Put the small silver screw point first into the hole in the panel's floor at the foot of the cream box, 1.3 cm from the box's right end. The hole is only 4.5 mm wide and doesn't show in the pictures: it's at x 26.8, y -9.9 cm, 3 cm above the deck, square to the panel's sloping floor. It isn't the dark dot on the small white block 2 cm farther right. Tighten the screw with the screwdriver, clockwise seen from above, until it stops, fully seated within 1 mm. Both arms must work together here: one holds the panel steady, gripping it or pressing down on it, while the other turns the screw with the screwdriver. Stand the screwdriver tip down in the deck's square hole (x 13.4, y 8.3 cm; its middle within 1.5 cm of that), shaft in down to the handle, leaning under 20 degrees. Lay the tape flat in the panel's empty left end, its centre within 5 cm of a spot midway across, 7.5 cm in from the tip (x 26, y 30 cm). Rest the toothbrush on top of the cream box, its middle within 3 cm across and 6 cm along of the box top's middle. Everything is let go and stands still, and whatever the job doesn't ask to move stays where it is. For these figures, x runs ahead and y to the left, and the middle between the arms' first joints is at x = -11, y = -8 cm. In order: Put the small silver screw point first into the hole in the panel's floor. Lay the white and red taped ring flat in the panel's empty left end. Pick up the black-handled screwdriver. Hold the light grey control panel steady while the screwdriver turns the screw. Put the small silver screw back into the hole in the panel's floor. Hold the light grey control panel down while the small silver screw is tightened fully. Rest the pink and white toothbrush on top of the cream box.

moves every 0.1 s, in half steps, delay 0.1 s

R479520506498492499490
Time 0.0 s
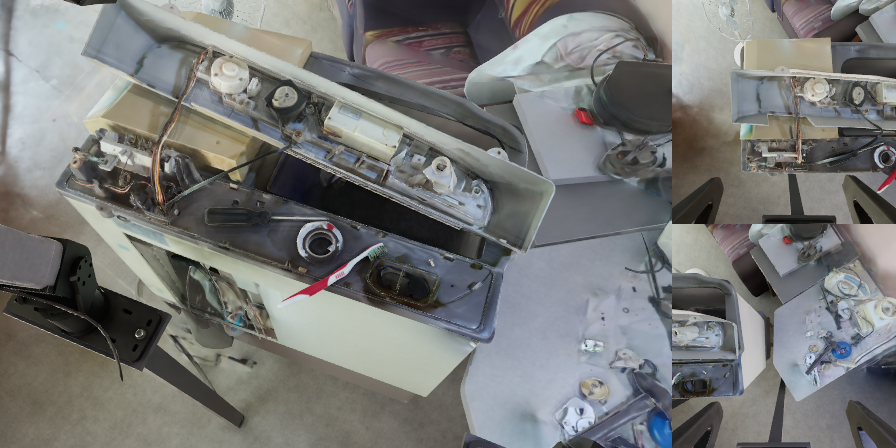C564 R598598305516588545592502462092 L430598367517588545594499466092

R455540511495484497490
R438554515495476495494
R451528512502482491500
R458520512507484488489
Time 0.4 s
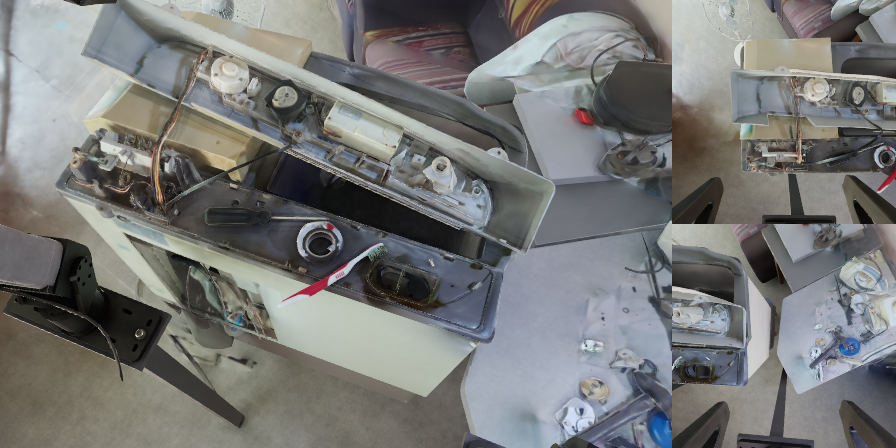C564 R591606306510591540595503470082 L430598367517588545594499466092

R457524516507484488490
R445538518503480489495
R461526515504486491500
R461526517506486490489
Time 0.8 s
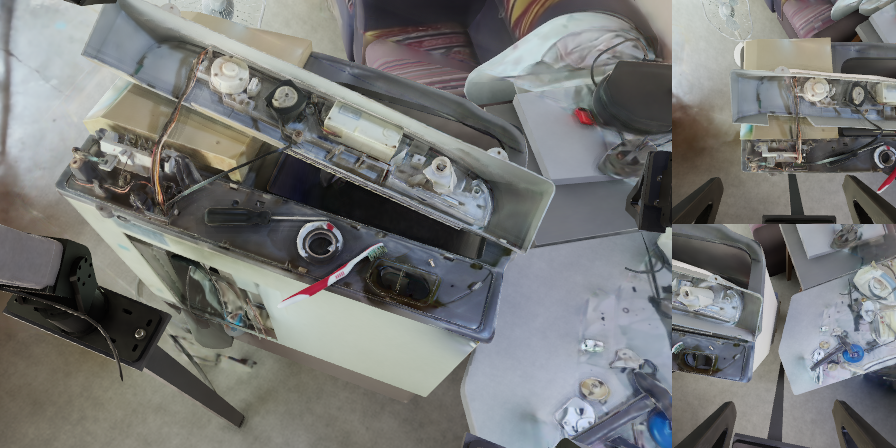C564 R580614308506592539599500484072 L430598367517588545594499466092

R459528518507486488489
R445538518505482488494
R461526515506486490500
R464526519506488492490
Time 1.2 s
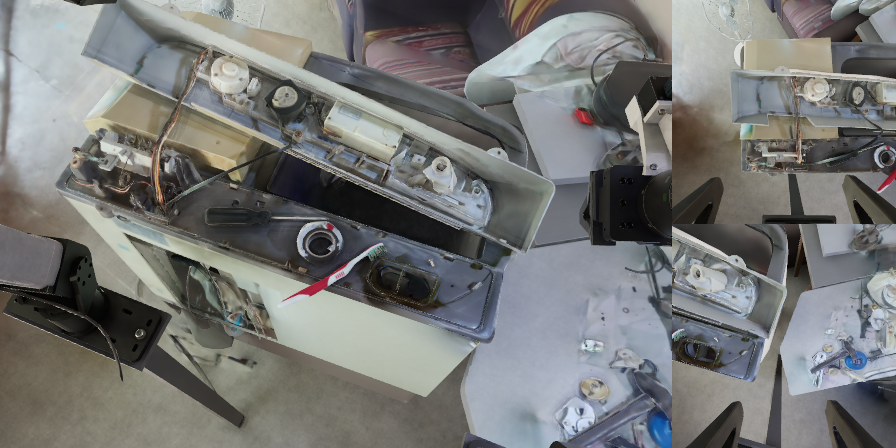C564 R571622310504593537600497497062 L430598367517588545594499466092

R460530522506486492490
R444542522504480491495
R458530520504486493500
R460532522504488493489
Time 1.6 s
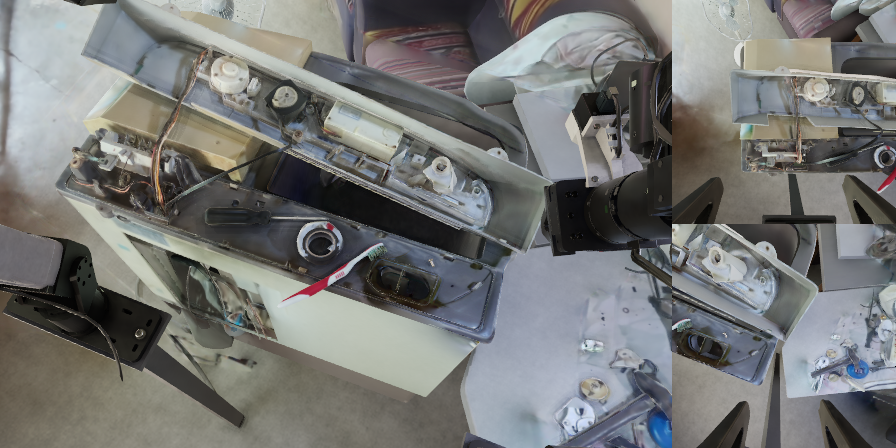C564 R563629311501593536600495508053 L430598367517588545594499466092

R458540526502486493489
R445554526500480492494
R457544523500486492500
R459542524502486493490
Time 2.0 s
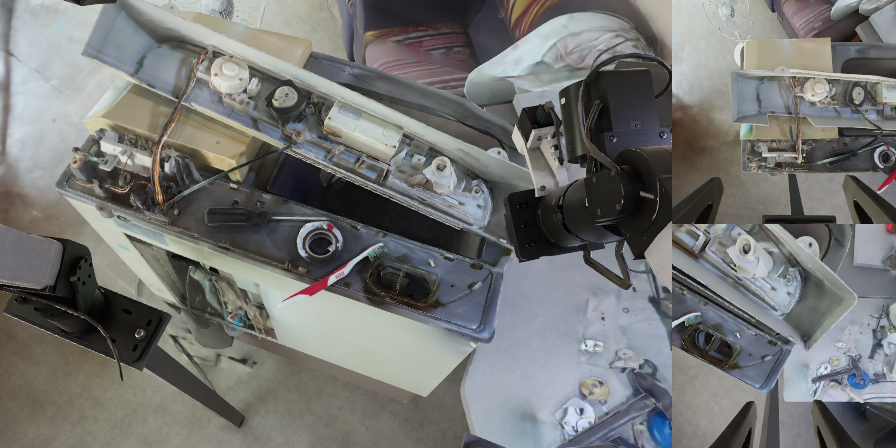C564 R554636313499594534598493520042 L430598367517588545594499466092

R455542525502486493490
R445554526500480492495
R456542521500486494500
R460546522502486493493
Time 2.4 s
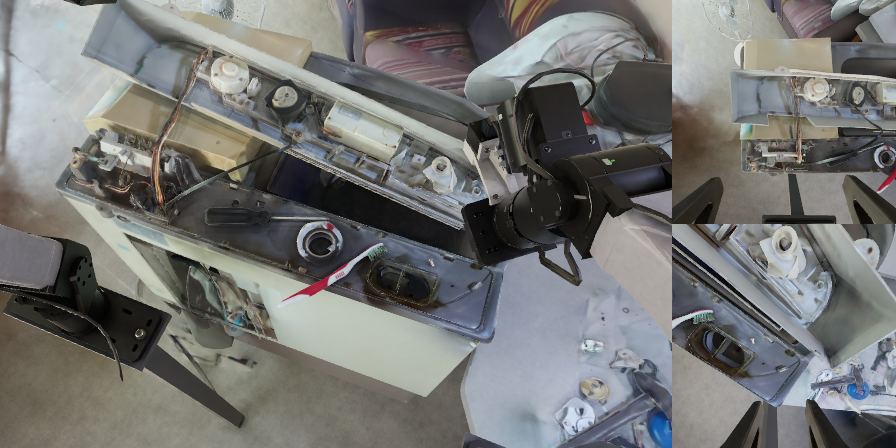C564 R546644316498595532595492531033 L430598367517588545594499466092

R459550524502486493493
R457556523500486494500
R462562519500488494500
R474554518505492495500
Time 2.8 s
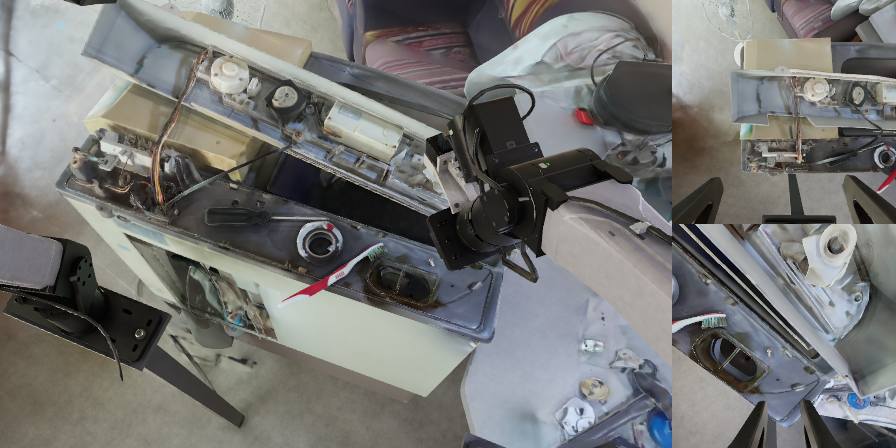C564 R538653318497596529592491539026 L430598367517588545594499466092

R482548516505494496500
R488534516505498496500
R492528515505498496500
R493526512505500496500
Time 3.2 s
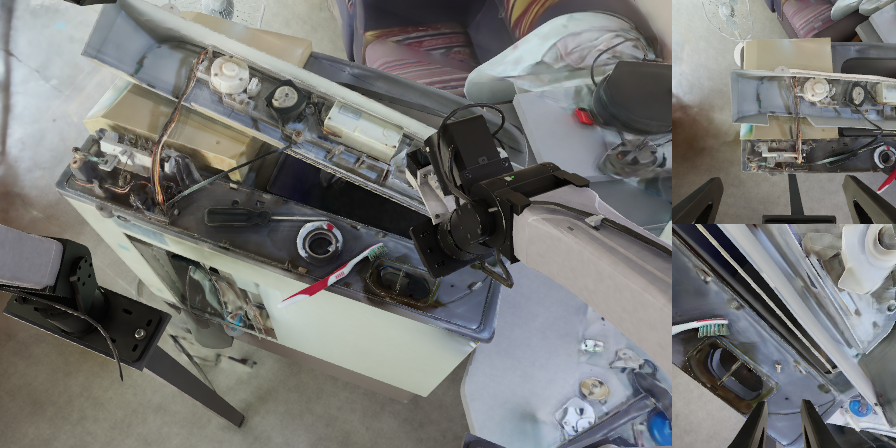C564 R535660319496596529590491542026 L430598367517588545594499466092

R496528507
R497526505
R497524505
R497522505
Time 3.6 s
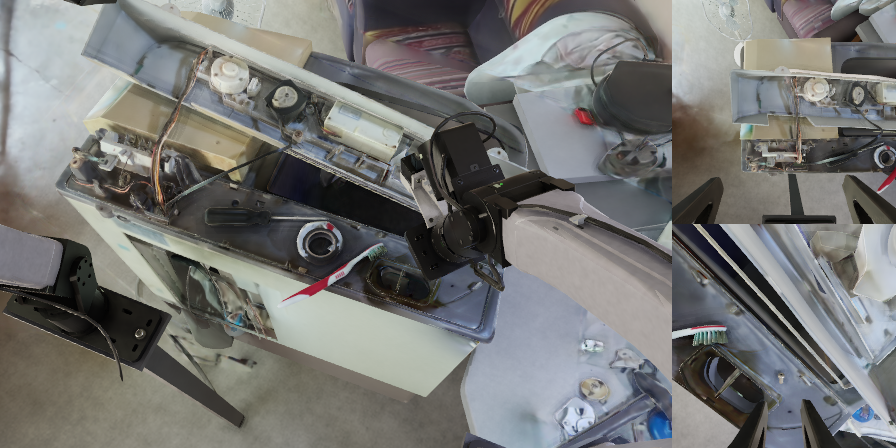C564 R534664320496595530590490543026 L430598367517588545594499466092

R499522504
R501520504
R501514504
R502510501
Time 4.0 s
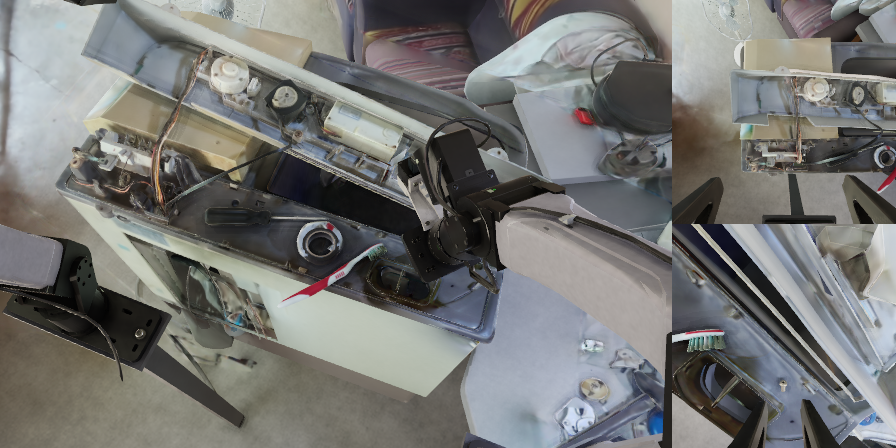C564 R534666320496595530590490543026 L430598367517588545594499466092

R502508501
R504508499
R504508499
R503508497
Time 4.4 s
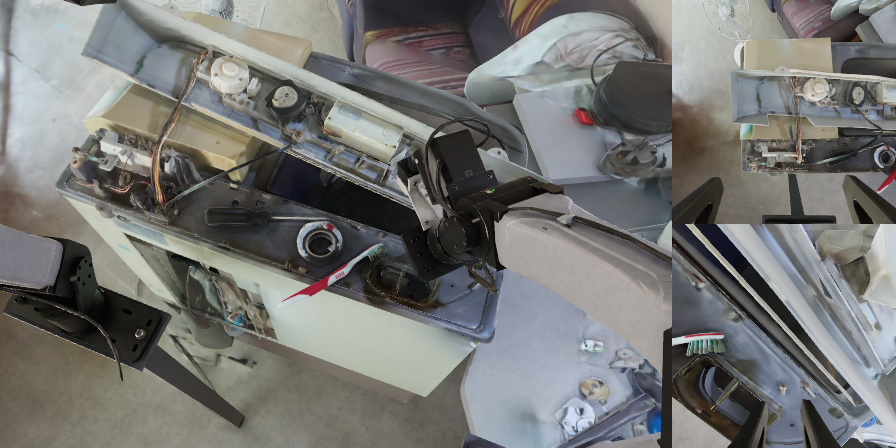C564 R534667321496595531590490542026 L430598367517588545594499466092

R503506497
R501504498
hold
hold
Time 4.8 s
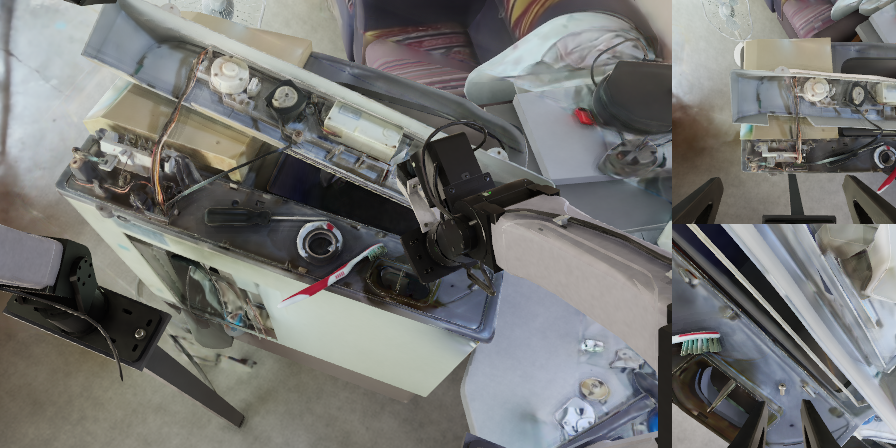C564 R534667320498595531590489542026 L430598367517588545594499466092

hold
R501512502501498502500
R501522502
R499522502502496501500
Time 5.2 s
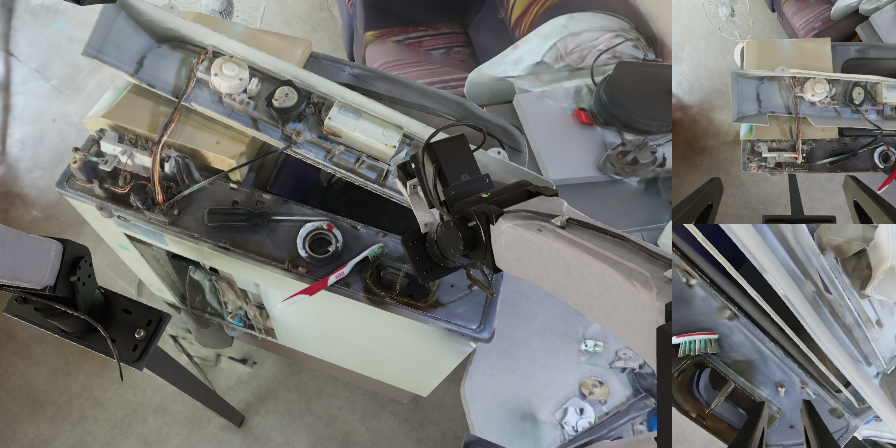C564 R534668320498595531590488541026 L430598367517588545594499466092

R497520505
R496514509505496503500
R497514511505496503500
R498514509505494503500
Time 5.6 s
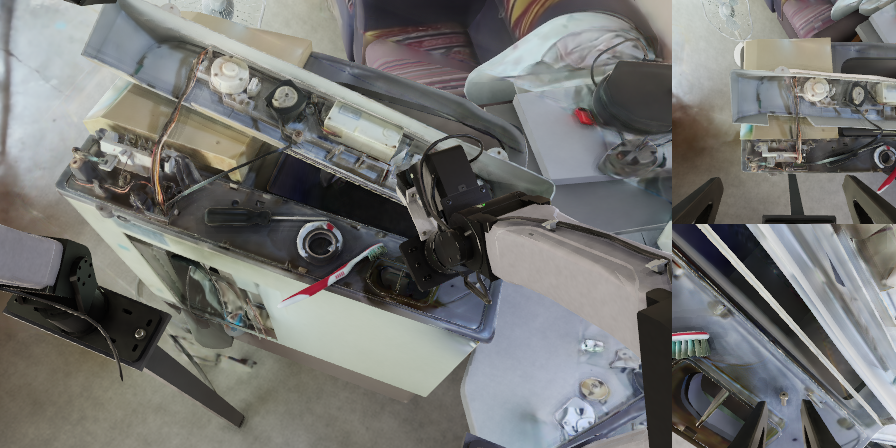C564 R534672320498595531590488541026 L430598367517588545594499466092

R498514509502494501500
R498514507500494500500
R498512507498496501500
R498506507
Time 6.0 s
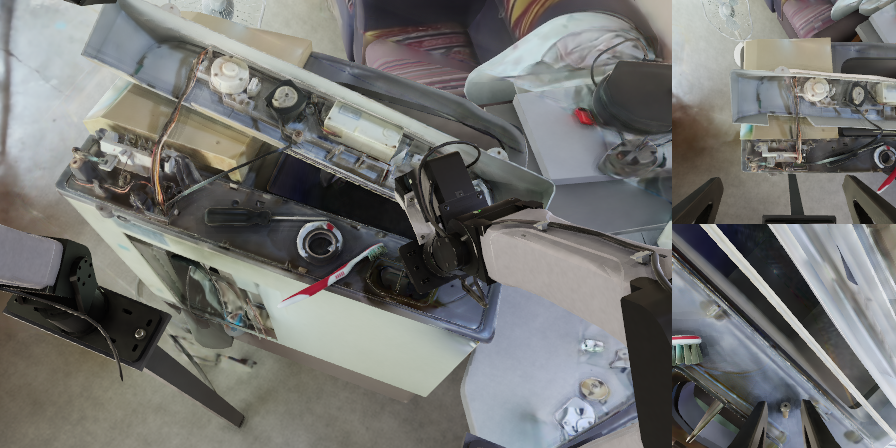C564 R534675320498595532590488542026 L430598367517588545594499466092

R499506504
R499506504
R501506504
R501506502
R501506502
R501506502
R498506501
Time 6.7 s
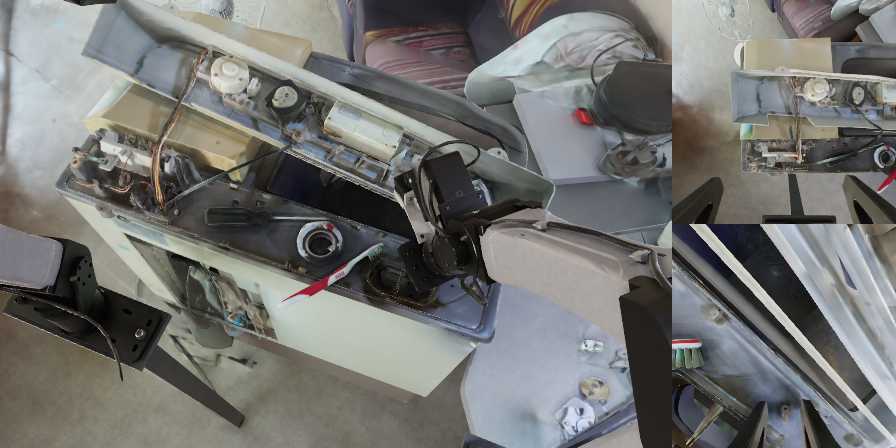C564 R534675321498595532590488542026 L430598367517588545594499466092

R498506501
R498506501
R498506501
R498506501
R499506502
R501502502
R501500502
R498500501496496501495
R498500501496496501495
R498500501496496499494
R498500501498496499494
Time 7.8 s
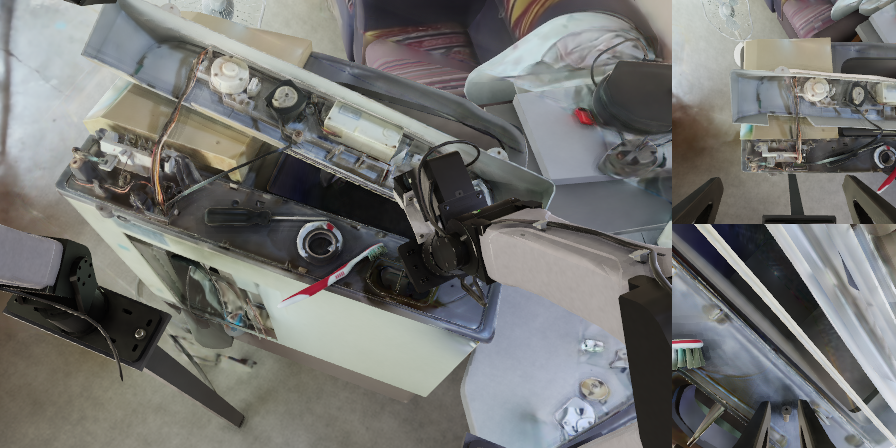C564 R534675321497595532590488542022 L430598367517588545594499466092

R501500502498496499494
R502498499498498499494
R502498499498498499495
hold
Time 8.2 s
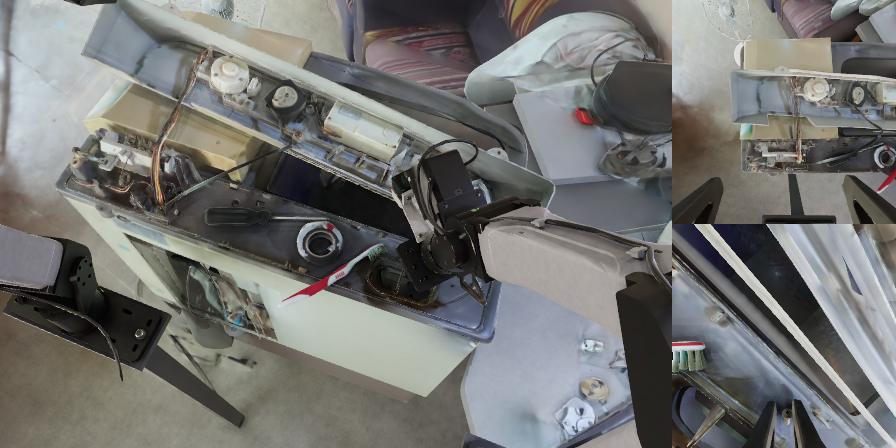C564 R533675321497595532589488544013 L430598367517588545594499466092

hold
hold
hold
R502500499
R500504500
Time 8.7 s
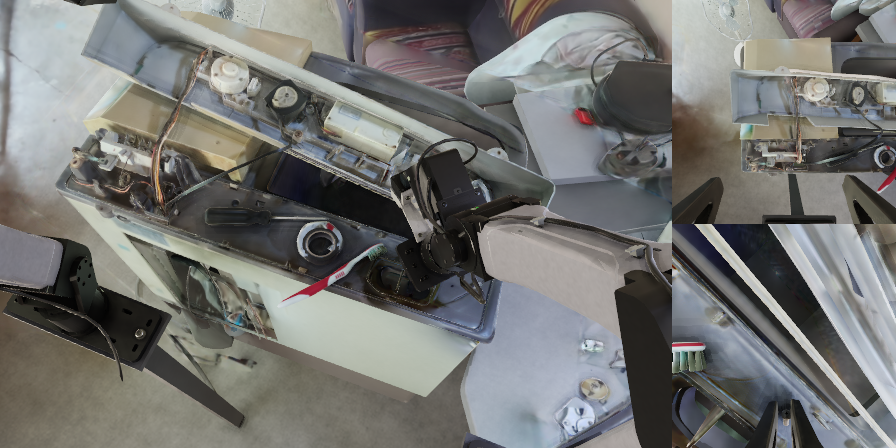C564 R533675321497595532589488544011 L430598367517588545594499466092

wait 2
R500504500501502502495
R500504500501502502495
R502504499500502500495
R501504498498502501495
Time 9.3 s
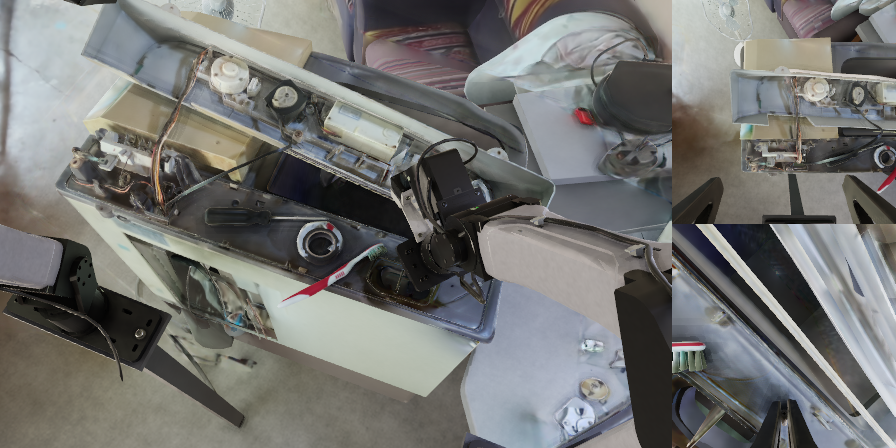C564 R533675321497595531589488544007 L430598367517588545594499466092

R501504498498500501495
R501504498498500501495
R501504498498500501507
R501504498
R501504498
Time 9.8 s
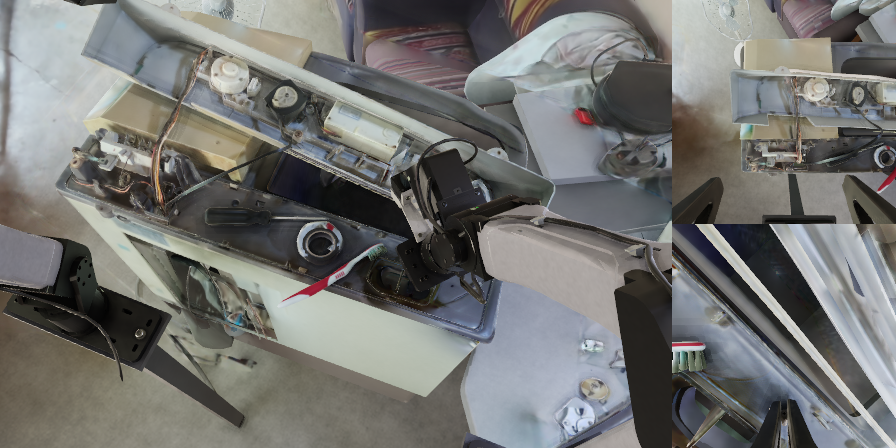C564 R533675321497595531589488544007 L430598367517588545594499466092

R501504498
R501504498
R501504498
R501504498
R501504498
R501504498
R501502498
R501504498
R501504498
R501504498
R503486497504510501500
R505468495509518504500
R508466492509534504500
R512464490509546502500
R514466490508554500500
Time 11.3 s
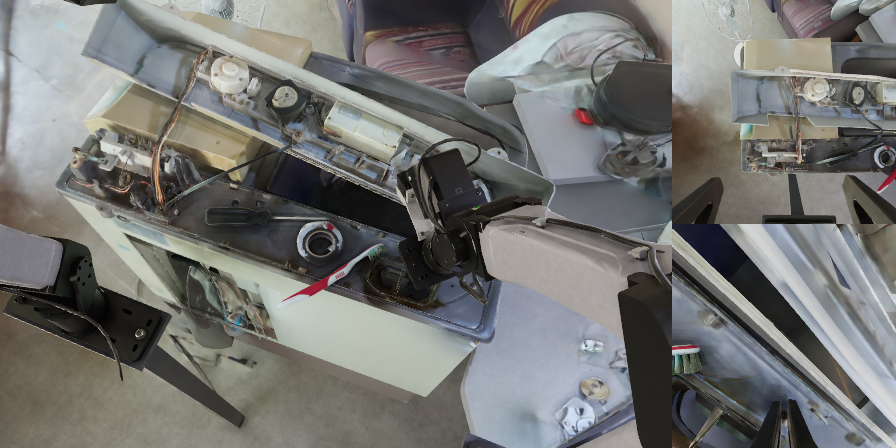C564 R534675321499595532593490536007 L430598367517588545594499466092

R509466489506556500500
R508464492508558500500
R508460498510560499500
R507460502510562499500
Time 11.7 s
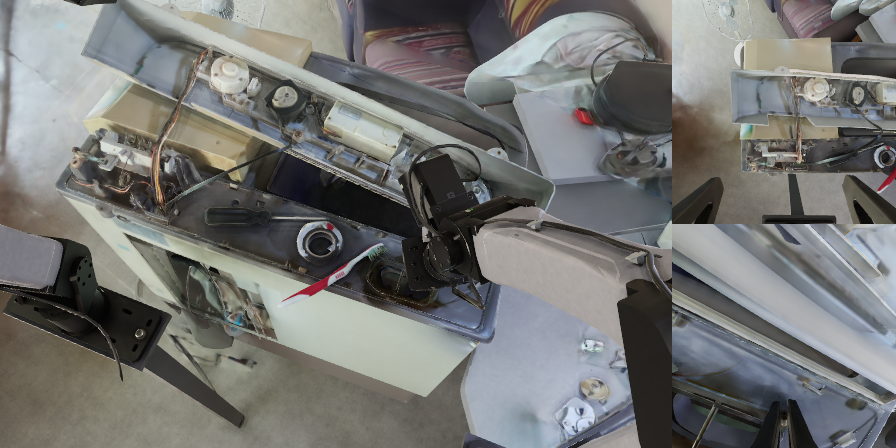C564 R537674317508596529599489511007 L430598367517588545594499466092

R507462502510562499500
R510468497508562498500
R512476492503562497500
R513480488503560495500
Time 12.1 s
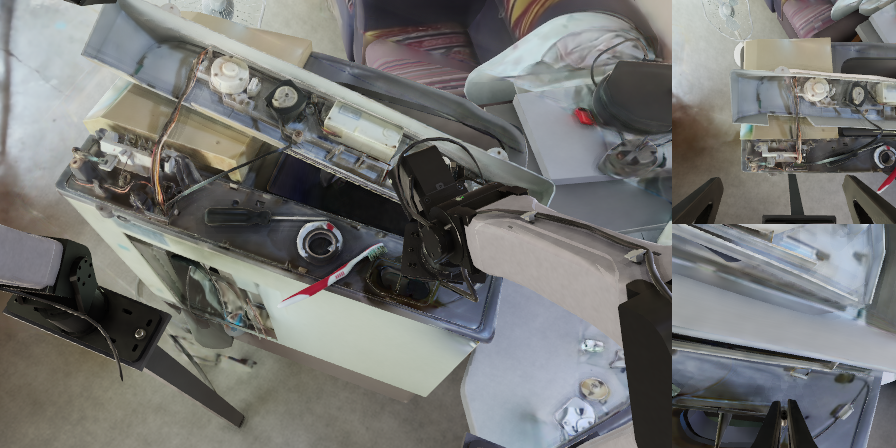C564 R537671317515595527598490482007 L430598367517588545594499466092

R513480486503560495500
R510480485503560495500
R512480484503560495500
R512480484505560495500
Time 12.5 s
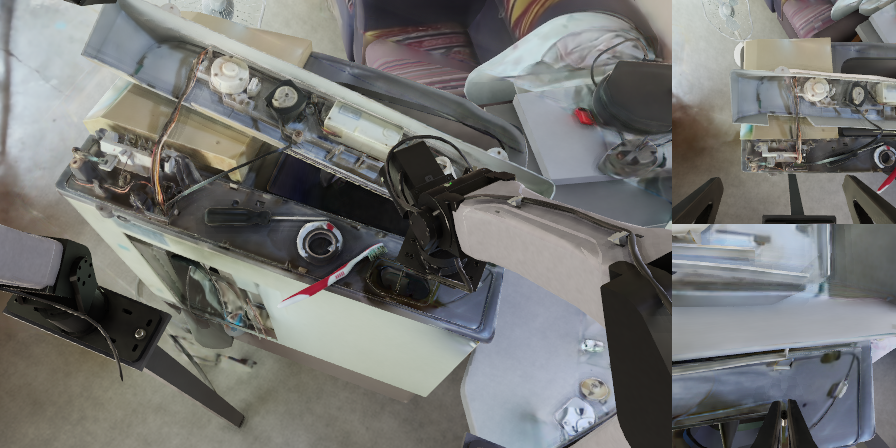C564 R539671316521596520590489458007 L430598367517588545594499466092

R514480482504560493500
R513482480502560493500
R513482480502558493500
R514484477502558493500
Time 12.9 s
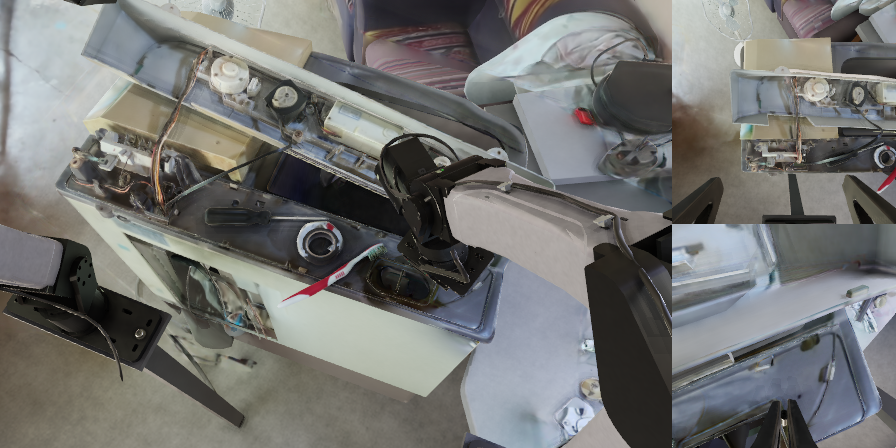C564 R540671314526596513574489433007 L430598367517588545594499466092

R516484475502558491500
R516486475502560491500
R515486473500560494500
R515486473500560494500
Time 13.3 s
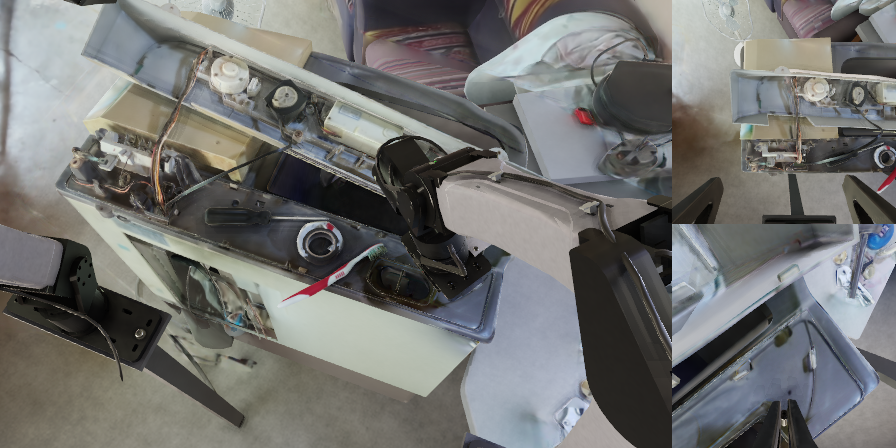C564 R541671312530595505552488416007 L430598367517588545594499466092

R515488471499560496500
R511496474499554498500
R509502474499544498500
R506504476500534500500
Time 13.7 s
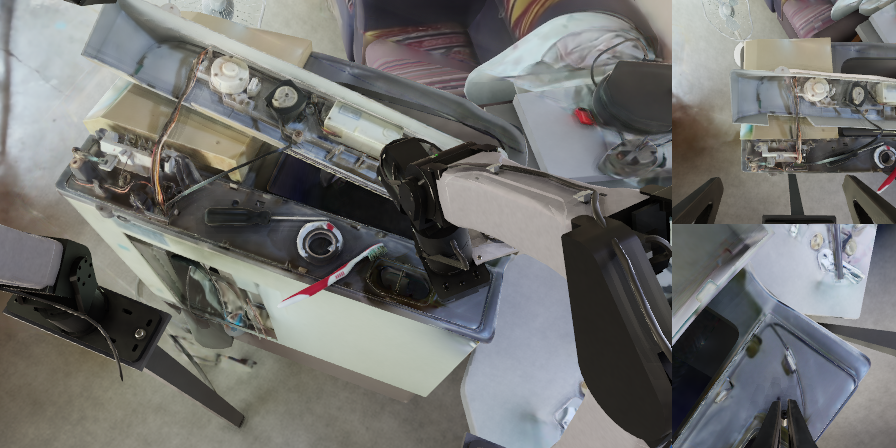C564 R543672310531595498527489404007 L430598367517588545594499466092

R504500478499522498500
R505504480498514499500
R505508480495508497500
R505514480493504496500
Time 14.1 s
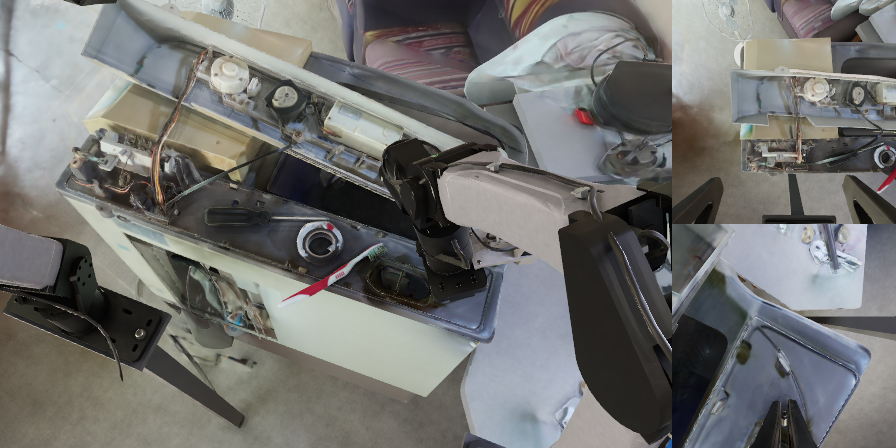C564 R543673309530595496514491401007 L430598367517588545594499466092

R505516482493504498500
R504510484495502497500
R503504487
R503502487
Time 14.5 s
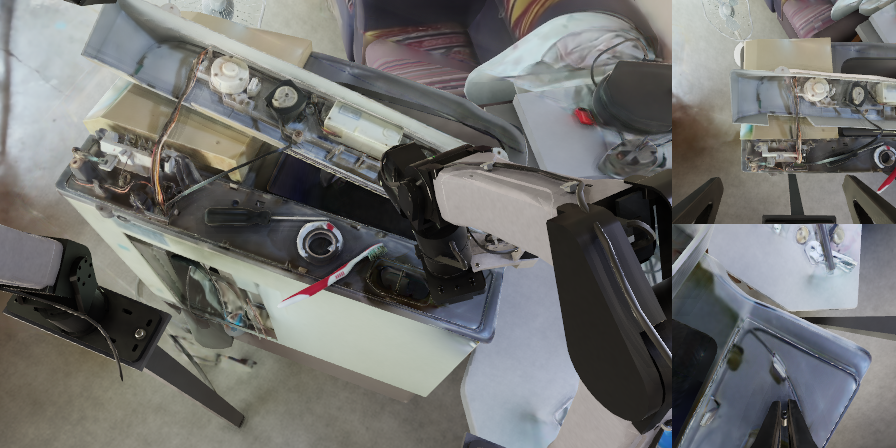C564 R543675308531595493513488402007 L430598367517588545594499466092

R503502487
R503502487
R503502487
R503502487
R503502487
R503502487
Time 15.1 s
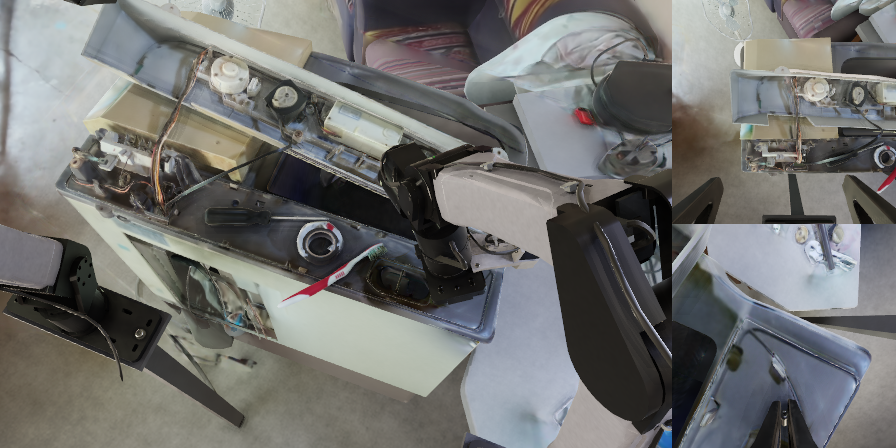C564 R543675308531595493512489401007 L430598367517588545594499466092

R503502487
R503502487
R503502487
R503502487
R503502487496500499514
R503502487496500499509
R502502491
